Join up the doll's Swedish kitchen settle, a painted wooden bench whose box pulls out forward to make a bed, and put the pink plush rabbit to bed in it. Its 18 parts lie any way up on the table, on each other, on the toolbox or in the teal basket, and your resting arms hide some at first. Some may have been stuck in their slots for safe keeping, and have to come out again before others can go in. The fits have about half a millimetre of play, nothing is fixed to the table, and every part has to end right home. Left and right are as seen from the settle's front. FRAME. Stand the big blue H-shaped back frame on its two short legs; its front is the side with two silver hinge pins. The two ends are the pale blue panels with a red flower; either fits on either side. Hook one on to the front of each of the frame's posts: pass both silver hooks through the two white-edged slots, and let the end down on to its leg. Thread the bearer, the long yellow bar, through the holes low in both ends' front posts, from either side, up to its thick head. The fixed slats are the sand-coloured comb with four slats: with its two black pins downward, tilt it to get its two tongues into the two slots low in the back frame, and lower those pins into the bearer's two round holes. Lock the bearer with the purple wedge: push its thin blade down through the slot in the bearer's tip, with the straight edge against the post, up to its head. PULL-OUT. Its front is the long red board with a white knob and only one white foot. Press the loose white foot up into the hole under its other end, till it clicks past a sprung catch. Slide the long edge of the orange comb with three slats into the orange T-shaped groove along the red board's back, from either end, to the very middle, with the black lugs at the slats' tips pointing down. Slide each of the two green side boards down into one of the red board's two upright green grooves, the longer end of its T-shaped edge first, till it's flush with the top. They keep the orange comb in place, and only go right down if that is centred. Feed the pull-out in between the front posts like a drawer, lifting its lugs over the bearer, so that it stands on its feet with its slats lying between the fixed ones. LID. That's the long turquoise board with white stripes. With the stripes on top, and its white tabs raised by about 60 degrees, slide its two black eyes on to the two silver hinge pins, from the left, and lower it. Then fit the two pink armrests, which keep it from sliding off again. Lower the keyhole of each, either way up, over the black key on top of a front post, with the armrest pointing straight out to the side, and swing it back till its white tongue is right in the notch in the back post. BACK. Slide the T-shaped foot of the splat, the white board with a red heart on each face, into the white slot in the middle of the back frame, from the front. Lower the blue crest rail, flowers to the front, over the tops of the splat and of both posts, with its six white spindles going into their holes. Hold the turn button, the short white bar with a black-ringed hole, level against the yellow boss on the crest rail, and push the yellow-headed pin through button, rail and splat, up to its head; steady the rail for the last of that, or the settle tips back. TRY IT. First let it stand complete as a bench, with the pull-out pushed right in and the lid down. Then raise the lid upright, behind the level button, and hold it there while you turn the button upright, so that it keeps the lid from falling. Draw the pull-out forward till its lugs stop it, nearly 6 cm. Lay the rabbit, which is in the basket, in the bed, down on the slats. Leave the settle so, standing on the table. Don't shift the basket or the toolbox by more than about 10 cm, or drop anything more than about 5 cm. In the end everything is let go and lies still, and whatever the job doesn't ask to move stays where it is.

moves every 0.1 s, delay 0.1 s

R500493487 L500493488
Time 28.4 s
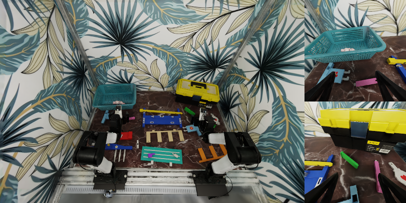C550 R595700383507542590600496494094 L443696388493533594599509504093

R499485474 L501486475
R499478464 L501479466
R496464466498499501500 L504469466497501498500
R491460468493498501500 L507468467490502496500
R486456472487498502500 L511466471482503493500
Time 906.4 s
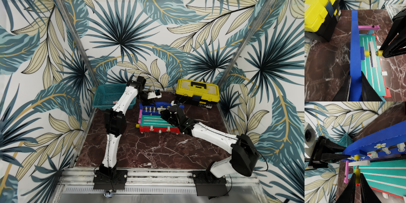C550 R522672372455553572572569494012 L510676390570571494494498400020

R500500504
R500500504
R500500504
R500500504
R500499504
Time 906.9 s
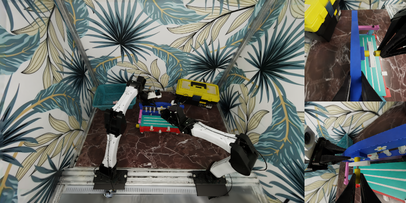C550 R522672373455552572572570495012 L510676390570571494494498400020

R500499503
R500500503
R500499503
R500500502
hold
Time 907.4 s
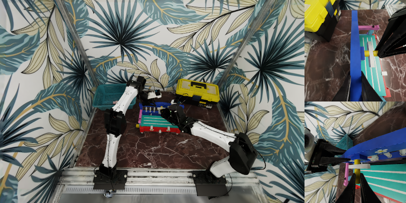C550 R522672375455552572572570495012 L510676390570571494494498400020

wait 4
R500500501500500500518
R500500501500500500518
R500500501500500500515
R499498499
R499498498
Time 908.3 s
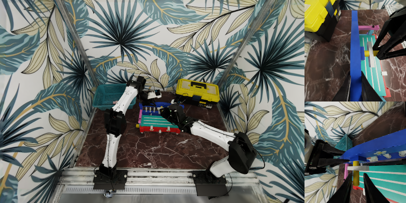C550 R522672375455553572572569494029 L510676390570571494494498400020

R499498498
R499498498
R500499498
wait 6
R504495491
R507491483
R512488478
R515492474
R510497474498503490477
R505501475497506482477
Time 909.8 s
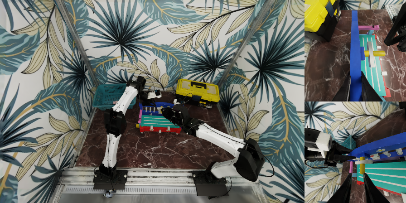C550 R524664370453549573570571498023 L510676390570571494494498400020

R501511476498508476490
R503516479500510474500
R507534483502512471500
R509547484504512469500
R509550485507511470500
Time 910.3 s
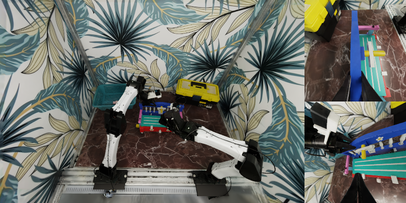C550 R520665359467557576584554496003 L510676390570571494494498400020

R511549485509510470500
R511551486511509471500
R510550488512509474500
R510538492511507480500
R509536494512506483500
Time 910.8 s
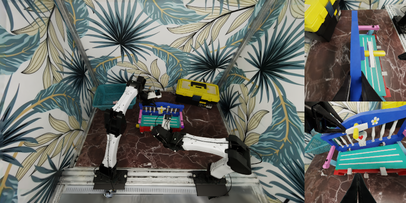C550 R518683351489557582597525495003 L510676390570571494494498400020

R508535495512506485500
R506539493512505485500
R506531495509504487500
R507525496509504490500
R507521498508504492500
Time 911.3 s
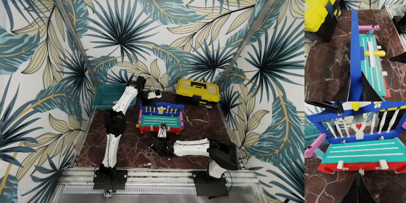C550 R518695348499549587599511495003 L510676390570571494494498400020

R508524497507503491500
R509525496506502491500
R509521496506502492500
R508517496505502492500
R507516497505502492500
